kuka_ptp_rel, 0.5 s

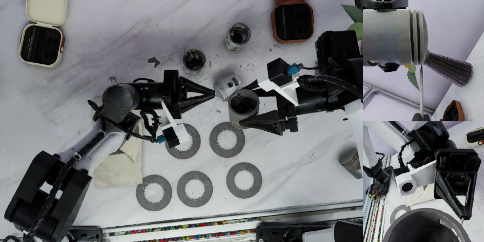R joints 4 109 102 -91 -68 -75, 329 -122 259, -13 92 -36, 92 -3 -39, 57. L joints -28 124 64 75 61 54, 362 -58 195, 0 -99 13, -40 -12 -91, 2. Camera 274 12 865, 5 -2 -100, -1 -100 2

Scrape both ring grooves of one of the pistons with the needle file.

R: PTP_REL {A1 0.00, A2 0.00, A3 0.00, A4 -0.12, A5 -0.01, A6 0.00}
R: GRIP(16.5)
L: PTP_REL {A1 0.01, A2 0.03, A3 0.01, A4 0.32, A5 0.48, A6 -4.44}
L: GRIP(0.0)
